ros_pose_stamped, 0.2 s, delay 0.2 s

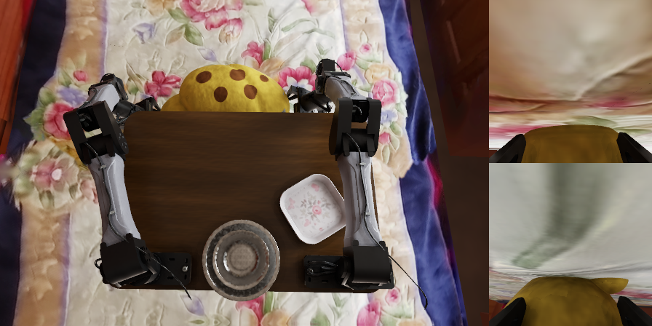R 513 -135 236, 3 59 -80, -100 -5 -7, 92. L 470 326 218, 5 -49 -87, 99 10 0, 92. Camera 52 1 1187, 27 1 -96, 2 -100 -1
right_pose: {position: {x: 0.5134, y: -0.1352, z: 0.2359}, orientation: {x: -0.694, y: 0.648, z: 0.202, w: 0.240}}
right_gripper: {position: 0.0919}
left_pose: {position: {x: 0.4705, y: 0.3257, z: 0.2179}, orientation: {x: 0.649, y: 0.718, z: -0.171, w: 0.187}}
left_gripper: {position: 0.0920}

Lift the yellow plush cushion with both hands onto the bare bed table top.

right_pose: {position: {x: 0.5160, y: -0.1031, z: 0.2453}, orientation: {x: -0.692, y: 0.636, z: 0.220, w: 0.262}}
right_gripper: {position: 0.0920}
left_pose: {position: {x: 0.4733, y: 0.2897, z: 0.2220}, orientation: {x: 0.646, y: 0.710, z: -0.197, w: 0.202}}
